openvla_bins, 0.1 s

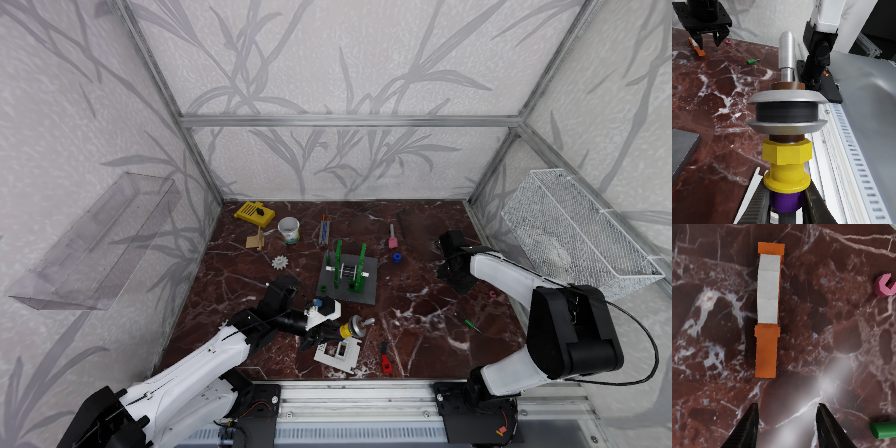R 392 194 802, 33 44 84, 62 57 -54, 42. L 7 274 609, 92 33 22, -3 62 -78, 22. Camera 800, 0 -64 -77

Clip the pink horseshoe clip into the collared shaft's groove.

140 132 129 133 146 137 115 128 128 128 128 128 128 30
